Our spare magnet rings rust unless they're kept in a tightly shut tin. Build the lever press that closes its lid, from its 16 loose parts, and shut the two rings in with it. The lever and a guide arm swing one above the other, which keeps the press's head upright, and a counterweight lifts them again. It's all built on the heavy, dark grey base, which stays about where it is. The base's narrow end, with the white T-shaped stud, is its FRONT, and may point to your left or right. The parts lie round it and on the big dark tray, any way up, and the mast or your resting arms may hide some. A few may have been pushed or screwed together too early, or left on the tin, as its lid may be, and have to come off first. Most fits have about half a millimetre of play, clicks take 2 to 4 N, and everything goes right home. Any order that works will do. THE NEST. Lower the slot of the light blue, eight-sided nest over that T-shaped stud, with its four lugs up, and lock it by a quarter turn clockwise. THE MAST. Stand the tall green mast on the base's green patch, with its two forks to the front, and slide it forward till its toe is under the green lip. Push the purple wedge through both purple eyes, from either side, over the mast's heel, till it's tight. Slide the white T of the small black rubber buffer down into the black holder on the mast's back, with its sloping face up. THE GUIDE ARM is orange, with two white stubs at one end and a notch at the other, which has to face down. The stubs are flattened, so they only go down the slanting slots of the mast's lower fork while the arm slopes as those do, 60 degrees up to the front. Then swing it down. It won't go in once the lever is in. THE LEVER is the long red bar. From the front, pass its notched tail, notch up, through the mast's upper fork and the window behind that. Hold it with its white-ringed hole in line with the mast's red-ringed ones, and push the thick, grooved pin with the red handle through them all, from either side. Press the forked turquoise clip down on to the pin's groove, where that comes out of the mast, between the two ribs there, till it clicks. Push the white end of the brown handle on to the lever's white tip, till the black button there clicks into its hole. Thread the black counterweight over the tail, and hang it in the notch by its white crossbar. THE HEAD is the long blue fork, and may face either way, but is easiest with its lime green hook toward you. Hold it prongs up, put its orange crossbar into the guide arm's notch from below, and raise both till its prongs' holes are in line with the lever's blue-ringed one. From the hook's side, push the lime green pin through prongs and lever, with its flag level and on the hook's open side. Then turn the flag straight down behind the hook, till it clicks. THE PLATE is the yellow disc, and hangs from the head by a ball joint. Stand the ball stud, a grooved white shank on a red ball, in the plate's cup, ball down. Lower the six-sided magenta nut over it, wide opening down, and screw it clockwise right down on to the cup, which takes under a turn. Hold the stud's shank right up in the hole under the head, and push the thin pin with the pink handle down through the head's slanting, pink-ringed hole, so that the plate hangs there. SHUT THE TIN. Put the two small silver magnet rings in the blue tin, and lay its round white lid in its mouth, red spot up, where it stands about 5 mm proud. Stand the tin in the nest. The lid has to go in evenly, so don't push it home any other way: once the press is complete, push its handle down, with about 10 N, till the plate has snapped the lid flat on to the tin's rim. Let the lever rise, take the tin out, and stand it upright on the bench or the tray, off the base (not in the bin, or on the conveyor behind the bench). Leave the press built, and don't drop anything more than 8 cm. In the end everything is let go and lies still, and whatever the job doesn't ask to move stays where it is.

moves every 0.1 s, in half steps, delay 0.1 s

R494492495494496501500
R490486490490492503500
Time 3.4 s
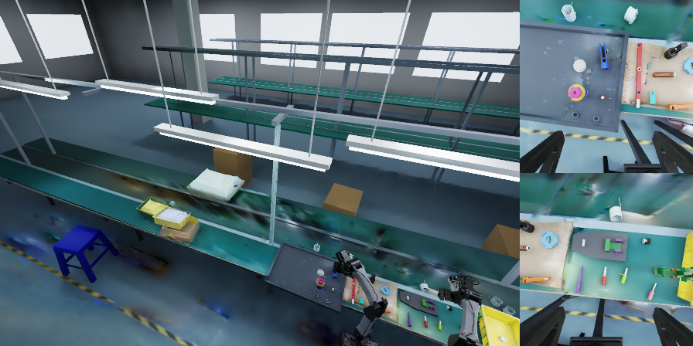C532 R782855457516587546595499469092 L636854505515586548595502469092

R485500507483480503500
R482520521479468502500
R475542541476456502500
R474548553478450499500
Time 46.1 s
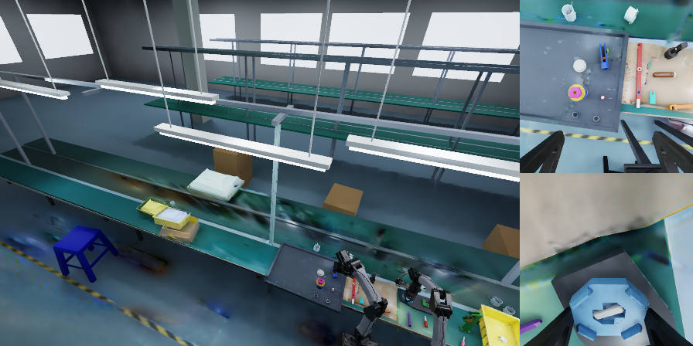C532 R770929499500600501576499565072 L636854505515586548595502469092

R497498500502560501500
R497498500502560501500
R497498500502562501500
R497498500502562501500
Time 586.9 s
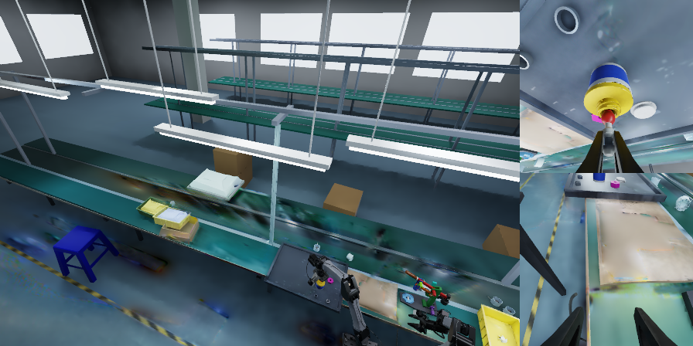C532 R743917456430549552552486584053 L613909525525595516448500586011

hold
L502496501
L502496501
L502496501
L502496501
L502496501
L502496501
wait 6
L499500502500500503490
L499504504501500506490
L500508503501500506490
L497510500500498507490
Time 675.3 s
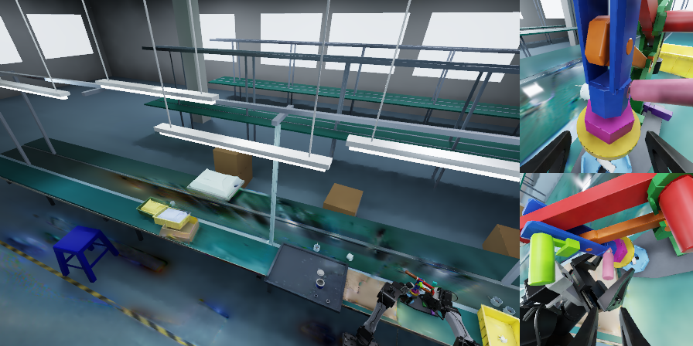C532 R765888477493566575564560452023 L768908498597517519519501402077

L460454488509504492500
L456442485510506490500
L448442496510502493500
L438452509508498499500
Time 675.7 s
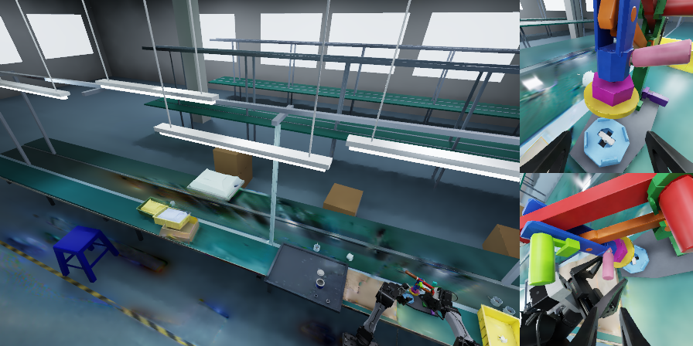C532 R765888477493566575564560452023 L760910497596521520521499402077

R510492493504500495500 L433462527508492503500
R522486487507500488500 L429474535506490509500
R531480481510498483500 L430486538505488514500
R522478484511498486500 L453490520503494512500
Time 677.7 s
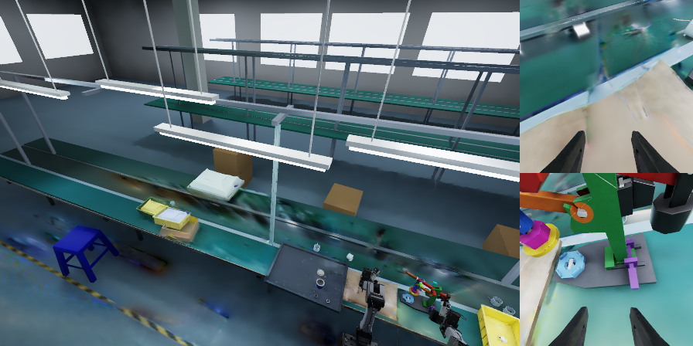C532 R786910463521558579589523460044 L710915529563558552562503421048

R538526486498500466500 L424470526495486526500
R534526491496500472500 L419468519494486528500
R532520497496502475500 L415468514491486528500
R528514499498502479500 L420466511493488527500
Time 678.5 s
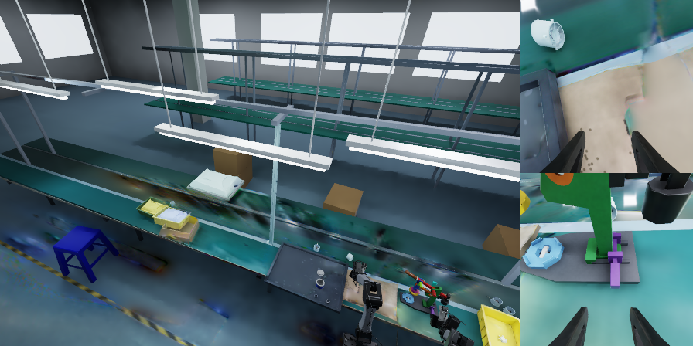C532 R791919461528556578593505463044 L684915535537578551575508434048

R516510505499504492500 L411468479481490529500
R516508505499506492500 L418470477481492526500
R515506503498506493500 L415470470478492526500
R515506503498506493500 L414474461475492527500
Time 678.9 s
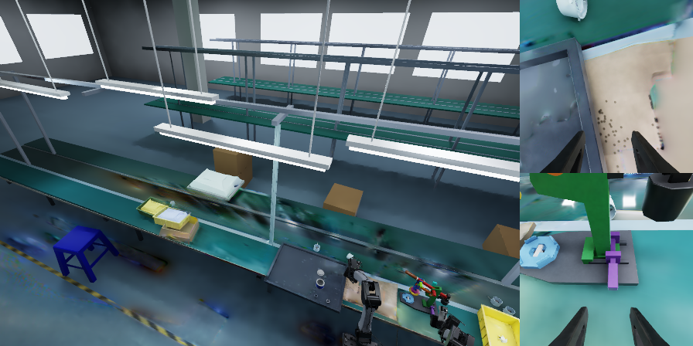C532 R792921462529555578593503463044 L671914535524586546579511439048

R512508504499504494500 L423476460475494527500
R512510504 L421480452472494524500
R509510504498504496500 L420484446469494525500
R508510503 L425486447469496522500
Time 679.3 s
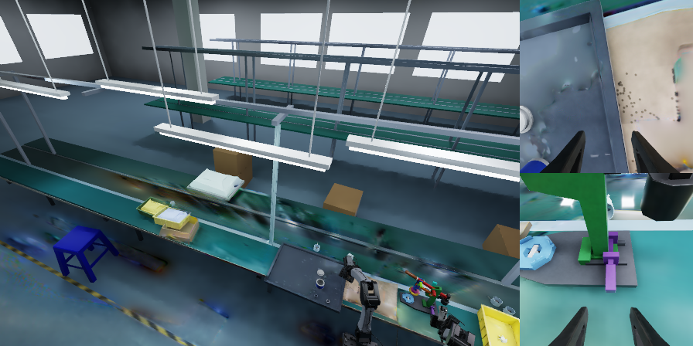C532 R793922462530555578593502463044 L659912531512592538582513444048

R506506502 L425490440465496521500
R507504500 L424494434462496521500
R507504498 L433498433461498519500
R507504498 L433500426460498518500
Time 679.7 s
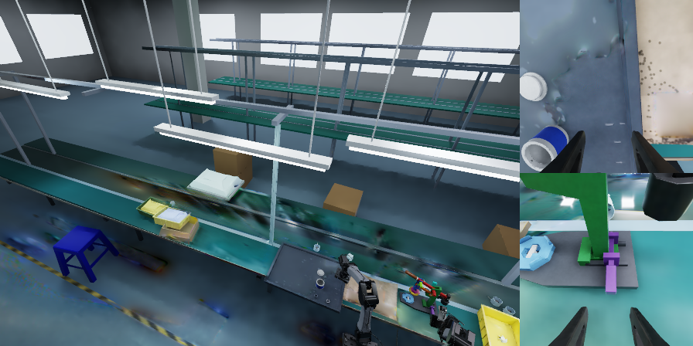C532 R793922463530555578593502463044 L647911526502596527584513448048

R505506496 L431500422457498518500
R504506498 L440496426459498515500
R501504498 L438498422458498514500
R501502498 L437502416456498512500
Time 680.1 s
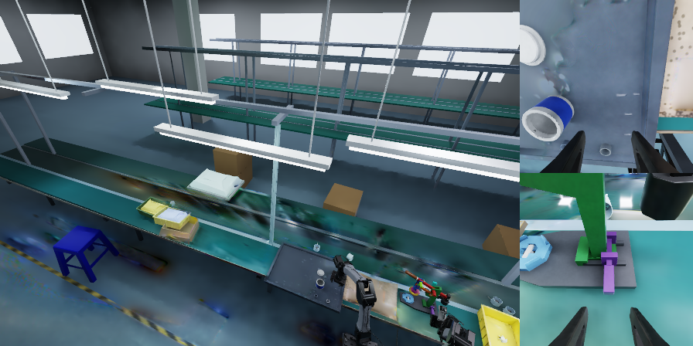C532 R793923463532555577592501462044 L637913518494599512586511451048

L447500424461500509500
L453506423462502507500
L462506427464502505500
L470504436468504503500
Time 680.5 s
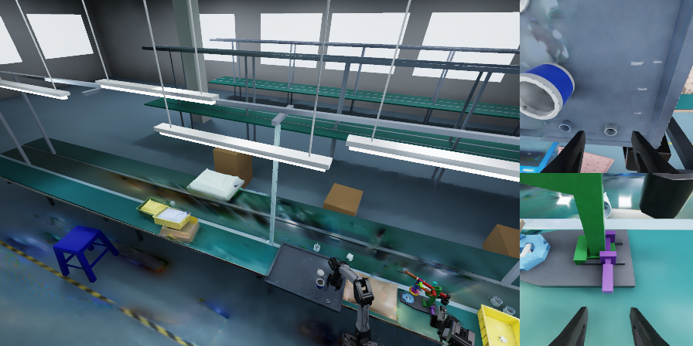C532 R793923463532555577592500461044 L628915511489599498588508453048

L476510438469504502500
L484510441472506501500
L487510443473506500500
L493512442474506498500
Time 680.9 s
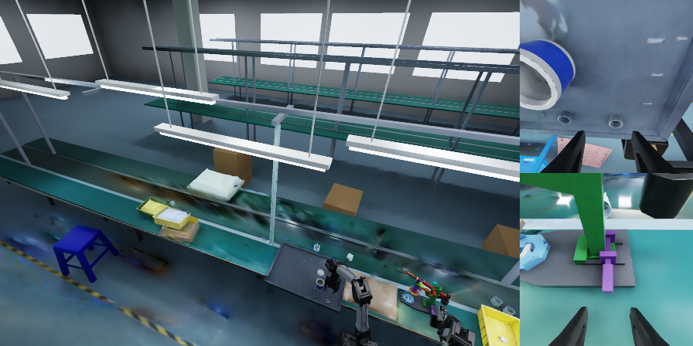C532 R793923463532555577592500461044 L623917507487599492589507455048

L494516444474506498500
L496516445475506497500
L499510454478506499500
L499510457480506497500
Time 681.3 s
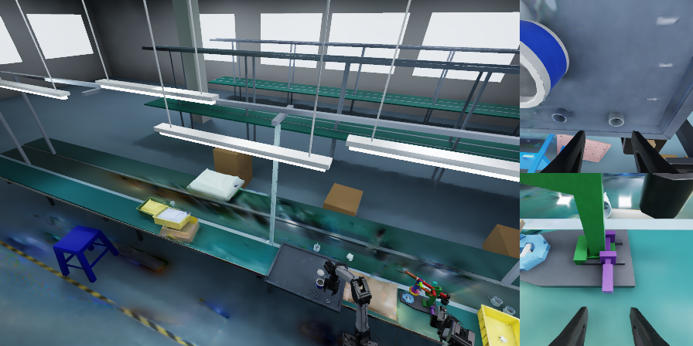C532 R793923463532555577592500461044 L622919504487598487589506455048

L501510458480506497500
L500512456480506497500
L501508458482506497500
L502504464484506498500
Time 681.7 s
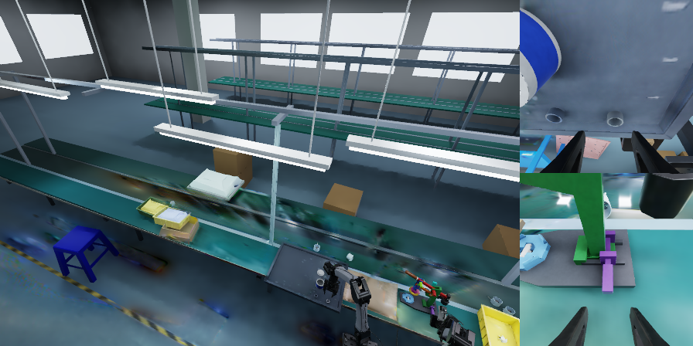C532 R793923463532555577592500461044 L621921502488598484589504455048

L501500471487506498500
L502498474487506498500
L502498474487506498500
L502498474487506498500
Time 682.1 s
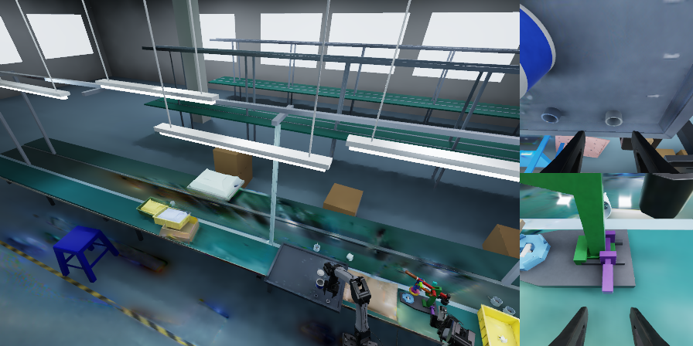C532 R793923463532555577592500461044 L621921501488598484589503455048

L502498474488506499500
L503498475488504499500
L505498479490502497500
L503498485493502500500
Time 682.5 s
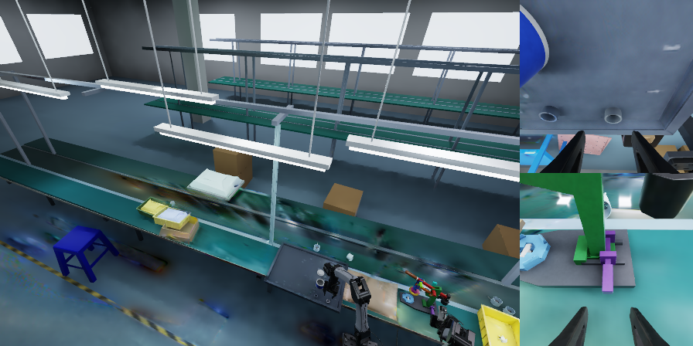C532 R793923463532555577592500461044 L621921499488597481588502453048

L503498492
hold
hold
hold
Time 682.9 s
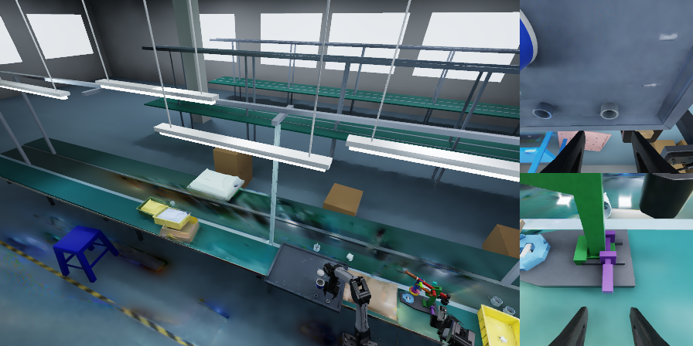C532 R793923463532555577592500461044 L621921498488597479588501452048

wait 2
R504502505 L500506503
R504504511 L498512503
R507506515 L497518500
R509508519 L498520503503500500500
R513502522 L495522506
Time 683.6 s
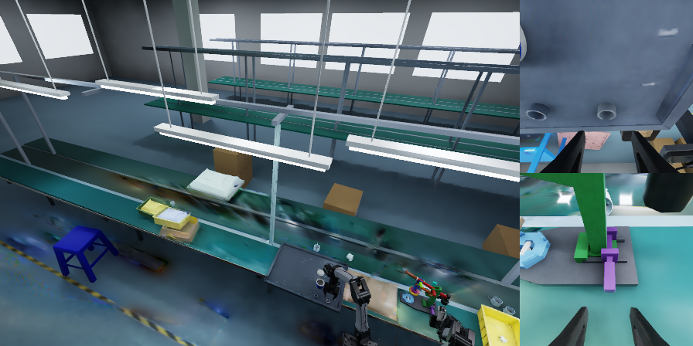C532 R793925463531557576592501461044 L622922496488596476588499452048

R518498526502502497500 L492522514509500502500
R520492530504502495500 L491522516510500500500
R522490534505502494500 L491522516510500500500
R523490532505502494500 L490522517510498500500
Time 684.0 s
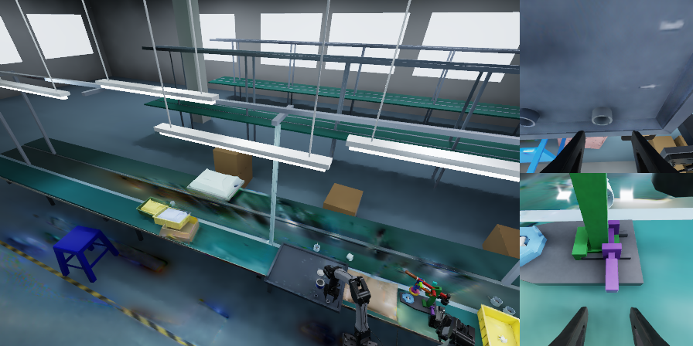C532 R793928464531559575592502461044 L622925495489596475588498452048

R522492531505502494500 L491524516510498500500
R522492531505502494500 L491524516510498500500
R522492531505502496500 L491524516510500500500
R522494531505500496500 L491522516510500500500
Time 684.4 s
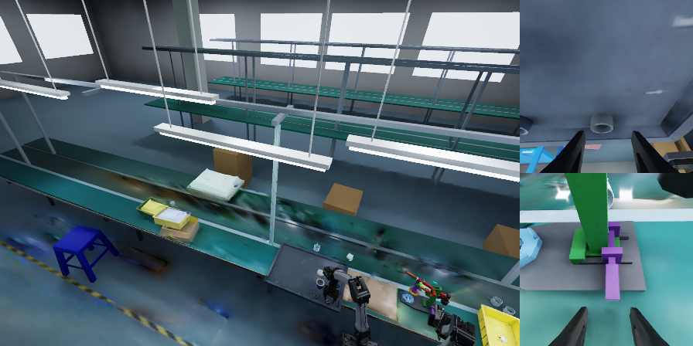C532 R794929466531559574592501461044 L621928494489596475588498452048

R522494531 L492522514510500500500
R517494527 L494518515510498500500
R515490523504500495500 L493512517510498500500
R515486521504500495500 L493508520510498500500
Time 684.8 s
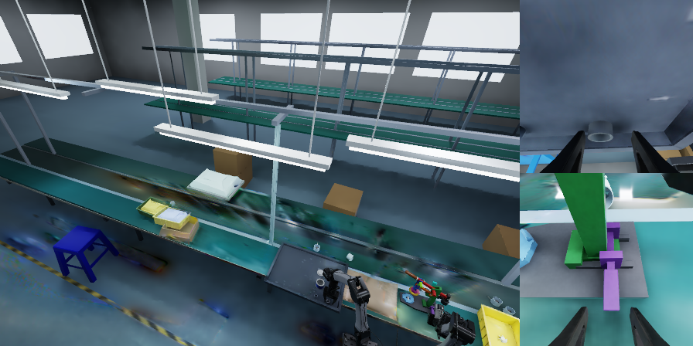C532 R795930468531559574592501461044 L621930493489596476588498452048

R514486518504500495500 L494506518509498502500
R513488517 L494506518507498500500
R511490516 L494506518507498500500
R510492513 L495506516507498500500
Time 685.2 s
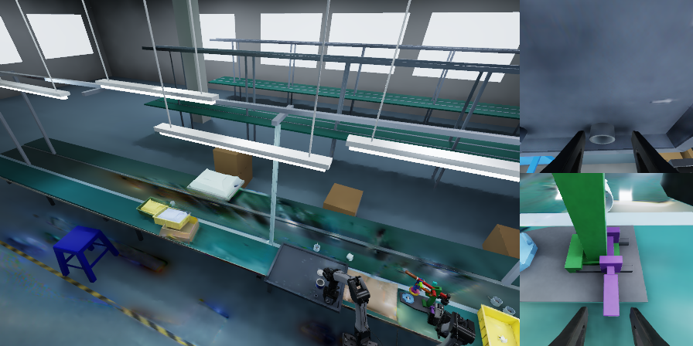C532 R795929469532558575592501461044 L621930494489596476588499452048

R507498508 L495502514507498500500
L496500512507498500500
L496500512507500500500
L496500512507498500500
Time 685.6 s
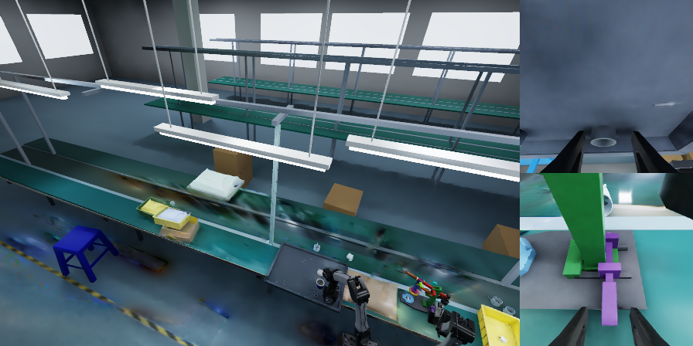C532 R796929470532558575592500461044 L621931494489596476588499452048

L496500512507498500500
L496500512507498500500
L496500512507500500500
L496500512507500500500
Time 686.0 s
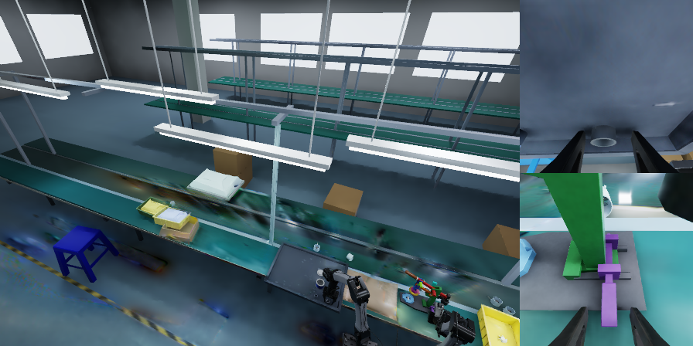C532 R796928470532558575592500461044 L621931494489596476588499452048

L496500512507498500500
L496500512
L496500512
R500500500500500500460 L496500512506500499460
R500500500500500500460 L496500512506500499460
R500500500500500500477 L502500507504500498472
R500500500500500500487 L504500505503500500481
